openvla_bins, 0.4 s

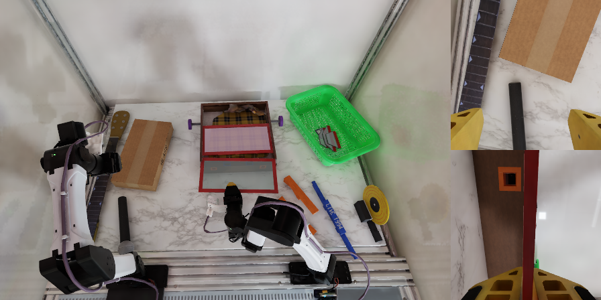R 22 135 994, -10 -81 58, -4 -58 -82, 5. L -384 53 837, -7 14 99, 98 -17 9, 60. Camera 986, -1 -52 -85

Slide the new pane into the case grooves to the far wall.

128 123 130 129 127 130 5 128 128 128 128 128 128 165
